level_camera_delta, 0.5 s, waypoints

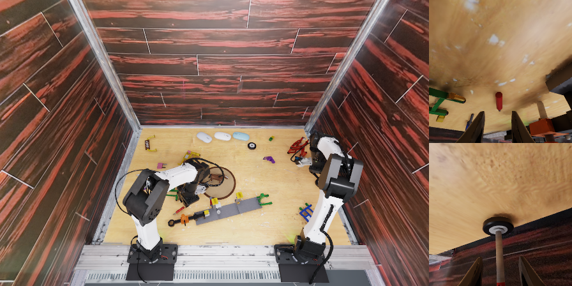R 544 831 458, 41 89 -21, 55 -5 84, 43. L -142 864 317, -28 94 -20, 59 0 -81, 28. Camera 911, 0 78 62, 100 0 0

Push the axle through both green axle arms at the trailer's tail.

R504500494492495499499 L500500500500500499501
